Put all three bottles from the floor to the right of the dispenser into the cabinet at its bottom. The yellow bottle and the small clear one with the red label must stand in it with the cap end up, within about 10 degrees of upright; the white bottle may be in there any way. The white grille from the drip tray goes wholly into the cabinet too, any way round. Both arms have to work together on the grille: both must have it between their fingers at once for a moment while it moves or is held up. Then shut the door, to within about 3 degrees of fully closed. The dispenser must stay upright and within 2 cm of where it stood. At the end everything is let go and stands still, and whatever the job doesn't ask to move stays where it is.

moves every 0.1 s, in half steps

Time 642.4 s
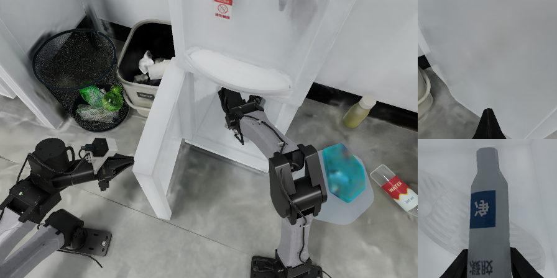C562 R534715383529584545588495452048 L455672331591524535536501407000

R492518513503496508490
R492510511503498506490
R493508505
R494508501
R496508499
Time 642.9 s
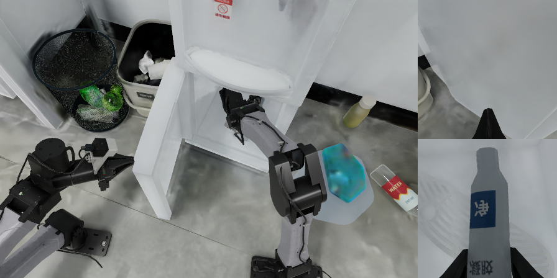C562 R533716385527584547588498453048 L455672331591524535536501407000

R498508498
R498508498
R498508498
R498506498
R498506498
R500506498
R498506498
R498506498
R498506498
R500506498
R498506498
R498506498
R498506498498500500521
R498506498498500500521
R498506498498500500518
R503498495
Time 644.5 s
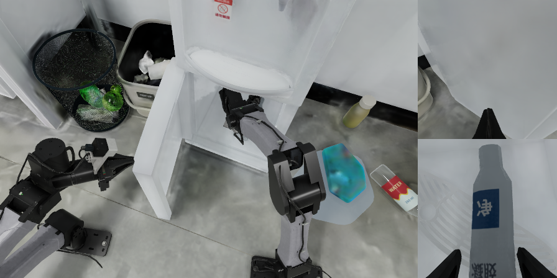C562 R532717386526584547588499453067 L455672331591524535536501407000

R503498493
R503498493
R504482471493502495506
R504466449487502494506
R496440448493502495506
R486414450499500496500
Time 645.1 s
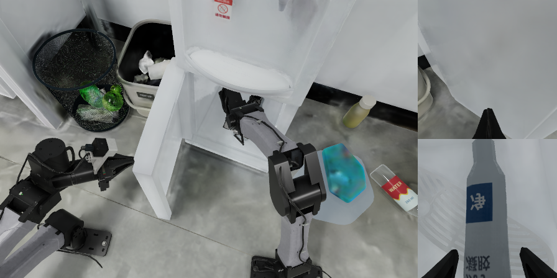C562 R532717382527586543588496452074 L455672331591524535536501407000

R470392462521494491500
R461370482543492489500
R453364471562488482500
R450374455574486478500
R462396423575480476500
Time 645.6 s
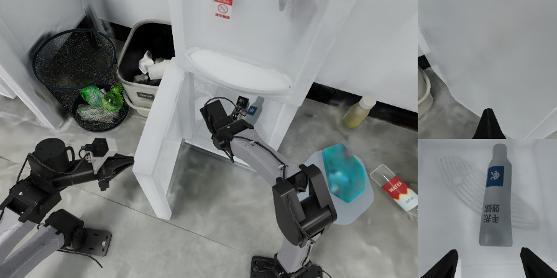C562 R522706370527576559593495464074 L455672331591524535536501407000

R473404405575476476500
R528422394559480478500
R573434395546484481500
R616450413528494485505
R634466424516500487505
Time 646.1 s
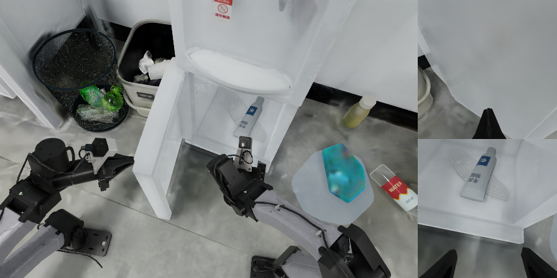C562 R531704345524560576597488479078 L455672331591524535536501407000

R640478448511506490500
R638492454505508493500
R632496479505512493500
R626494500507514495500
R626484541511516494500
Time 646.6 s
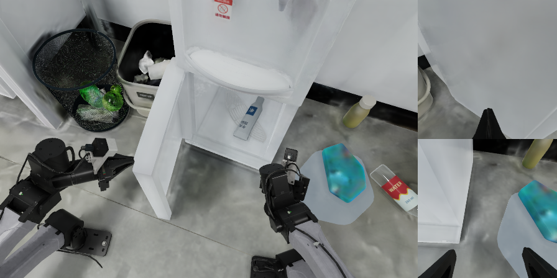C562 R561706337538560570592485464079 L455672331591524535536501407000

R627466573518518497500
R624450604528514498500
R621438623532508499500
R614416646546500499500
R615400662556496495500
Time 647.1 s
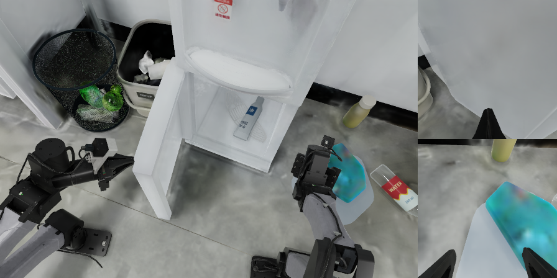C562 R589714350546565560585487449079 L455672331591524535536501407000

R611408663556490493507
R610420657553488492507
R611424651551488490505
R612426644550488486500
R601428624544490485500
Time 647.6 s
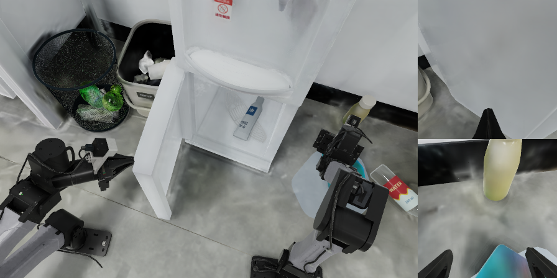C562 R610718374543558569586498449087 L455672331591524535536501407000

R589428603540494484500
R564424575532496485500
R549424555528498483500
R533424539524498484500
R525426530522500484500
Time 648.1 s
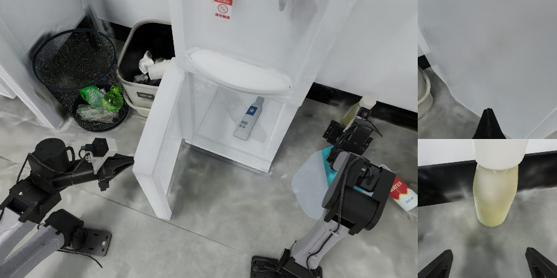C562 R618718382542554573586501450087 L455672331591524535536501407000

R522428527522500484500
R522426525522500484500
R520426525522500484500
R520428525520500487500
R520434523518500487500
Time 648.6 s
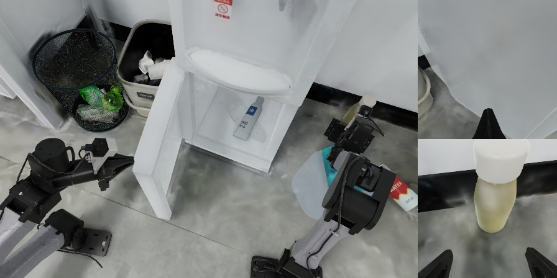C562 R620715384543550575587500450087 L455672331591524535536501407000

R515446516515500490500
R507462507511500492500
R502476502506500497500
R500482500
R500486498
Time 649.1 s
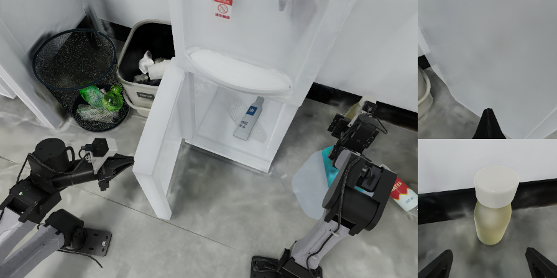C562 R621710386545545577587500450087 L455672331591524535536501407000

R498490498
R498496498
R498504498
R498506498
R498506498
R498506498
R498508498
R498506498
R500506498
R498506498
R500506498
R516526522
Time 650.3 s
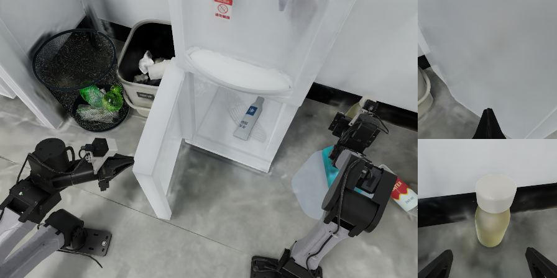C562 R621709386545543578587500450087 L455672331591524535536501407000

R534544547494500503500
R545554568494500503494
R545570568492502503494
R532568546493500505495
R523556533493500505500
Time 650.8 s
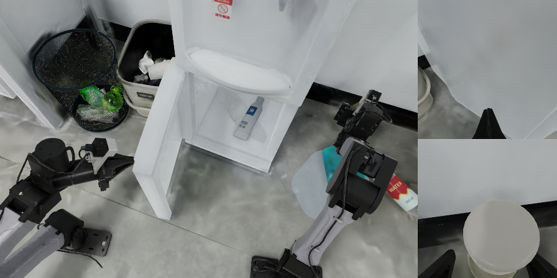C562 R629712398546542579586500450081 L455672331591524535536501407000

R513544518494500503489
R509538509494500503489
R504542501492500503488
R504544501493500505493
R504544501493500505460
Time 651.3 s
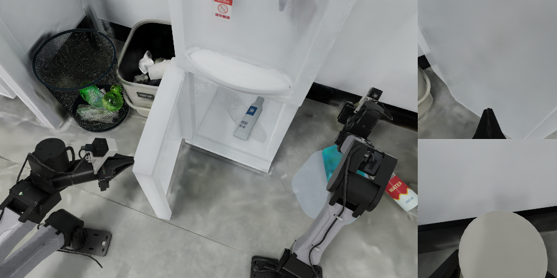C562 R630711400546541579586500450060 L455672331591524535536501407000

R504544499493500505460
R500544498493500505460
R497542494493500505460
R497542492491500506460
R491530481485500508490
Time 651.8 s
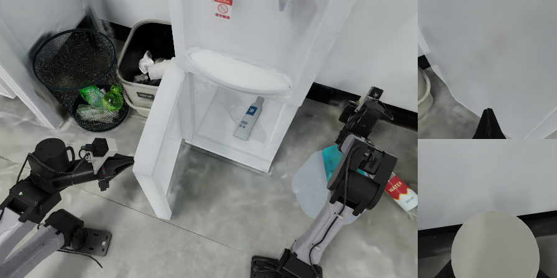C562 R631711401546539580586500450056 L455672331591524535536501407000

R483516472478500512490
R478474463480500511490
R472432454483502509490
R474412451491502506490
R480396463504502497490
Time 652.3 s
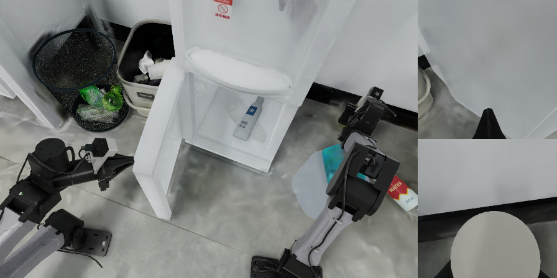C562 R628711396543552574587500450056 L455672331591524535536501407000

R491396479513502492490
R499396492518502487490
R504394499522502486490
R504394501522502486490
R504394501522502486490
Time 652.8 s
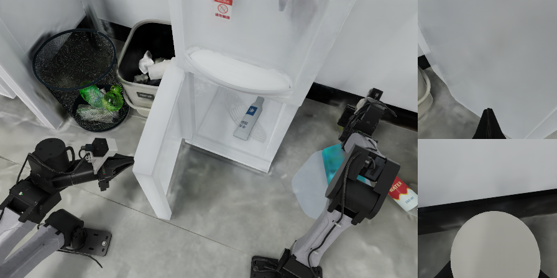C562 R627711394542554573587500450056 L455672331591524535536501407000

R504394501522502486490
R505396503522502486490
R507406505520502487490
R505430505517502489490
R505458505511500492490
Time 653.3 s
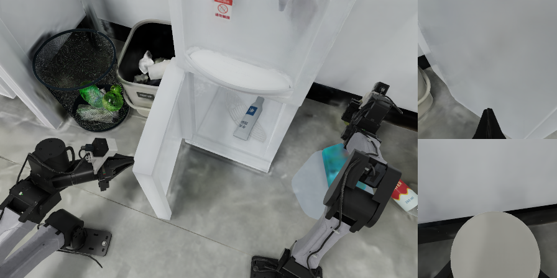C562 R627700394544547576587500450056 L455672331591524535536501407000

R505480505507500495490
R503494504
R503496504
hold
hold
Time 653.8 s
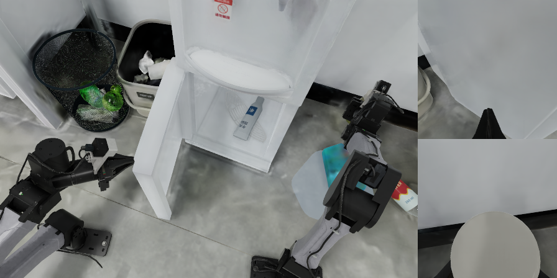C562 R627698395545545578587500450056 L455672331591524535536501407000

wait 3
R500504500
R500504500
R500504500
R500504500
R486496478494504503490
R471488458489506506490
R441470424483506507490
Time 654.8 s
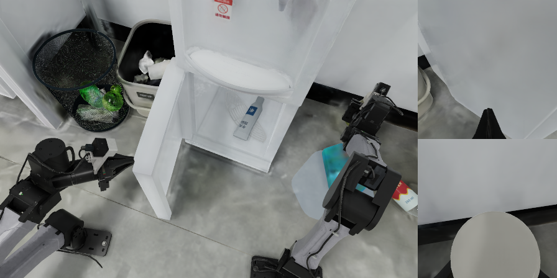C562 R626698391546546576586499449056 L455672331591524535536501407000

R416448402479506509490
R391444388479506509490
R374456384478504512490
R371488375472502515490
R374516366464504518490
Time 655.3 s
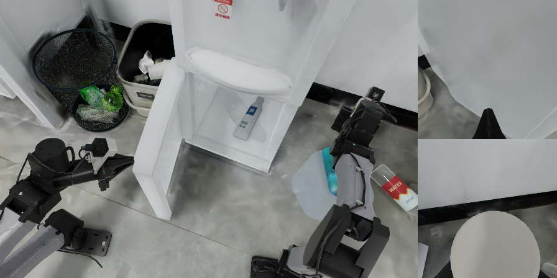C562 R606680371547549574585498448056 L455672331591524535536501407000

R380532357462504516490
R384538354462504516490
R384540356470502513490
R385542364474502512490
R380542381484496513490
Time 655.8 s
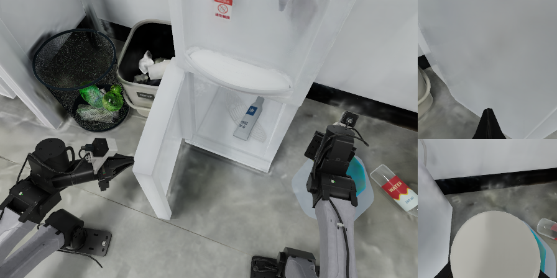C562 R581678348541555573588499452056 L455672331591524535536501407000

R380540395490492514490
R371528425507486519490
R364512449518480523490
R351484493535476529490
R346456526547476531490
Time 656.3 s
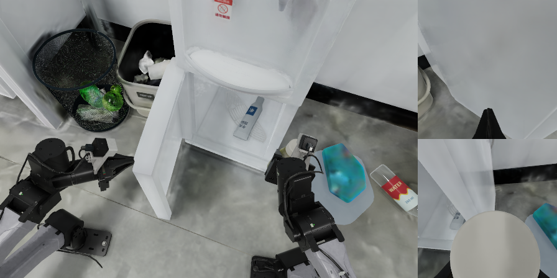C562 R549676338514546588596517476055 L455672331591524535536501407000

R360446561553486530490
R375442580553494530490
R401454591548504525490
R415460592546506521490
R425486599532506507490
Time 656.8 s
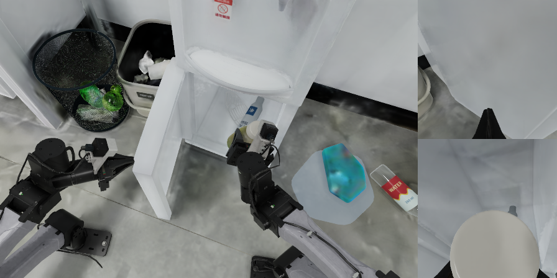C562 R525673354503524597594532489055 L455672331591524535536501407000

R424508607519502493490
R433530614501498478490
R442526621489496471490
R462508615486496474490
R477510609482494475490
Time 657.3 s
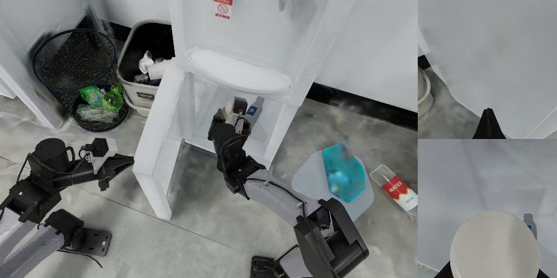C562 R515681377507526596597520488055 L455672331591524535536501407000

R489530597476492473490
R496554590467490469490
R502566589463490469490
R506568590463490471490
R509564586468492477490
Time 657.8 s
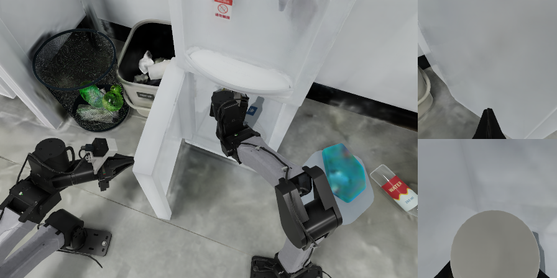C562 R517685397510536593599507487055 L455672331591524535536501407000

R511562579473492480490
R506556564482494489490
R502548550493496495490
R496554529493496495490
R491554520493496497490
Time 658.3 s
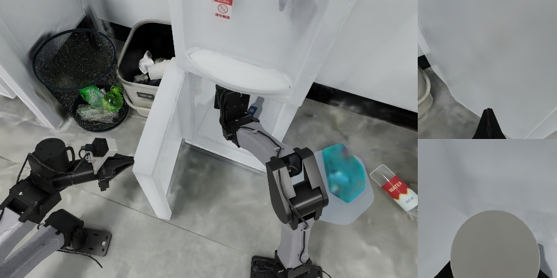C562 R520693406512541590599501486055 L455672331591524535536501407000

R492550511493496497490
R493548507491496495490
R494542503493496495490
R496540503491496495490
R496538501491496497490
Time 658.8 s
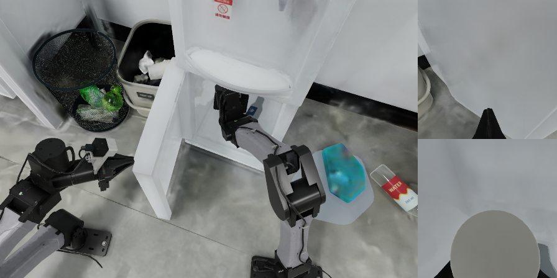C562 R519695407511541591599501487055 L455672331591524535536501407000

R496540501491498495490
R498540500491498495490
R498538500491498495490
R498534500491498495490
R498522498493498497490
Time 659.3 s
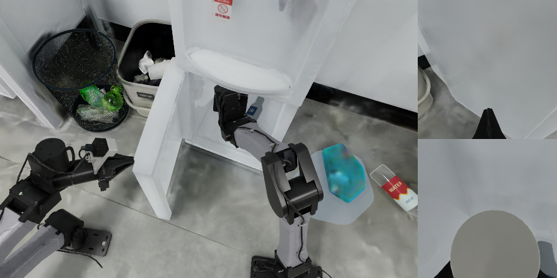C562 R519698408511543590599500487055 L455672331591524535536501407000

R500510498
R500510498
R500510498
R500510498
R500510498
R500510498
R500510498
R500510498
R500508498
R500508498
R502508498498500498522
R502508498498500498522
R502508498498500498519
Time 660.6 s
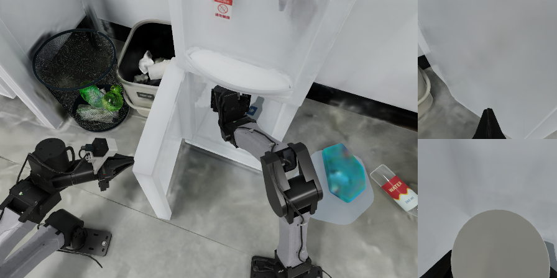C562 R519700408511543589599500488076 L455672331591524535536501407000

hold
hold
hold
R502486475498502500506
R505474453498506500506
R505466414496510503506
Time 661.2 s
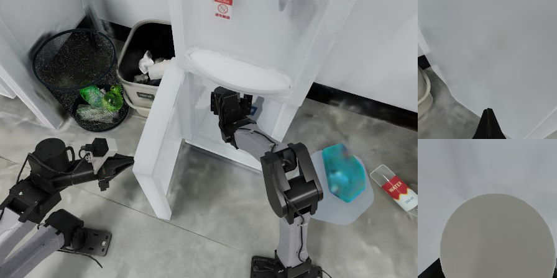C562 R520702405512547587599497488082 L455672331591524535536501407000

R507448388497516509500
R502442358499524518500
R503452340498532525500
R519476323496538525500
R530494319496540523500
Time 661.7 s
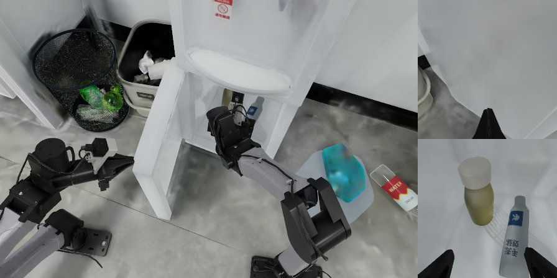C562 R519695377516552584597506478084 L455672331591524535536501407000

R554508319495542521500
R573514322495544521500
R599520334491548522496
R617524344487548522500
R634528361480554527500
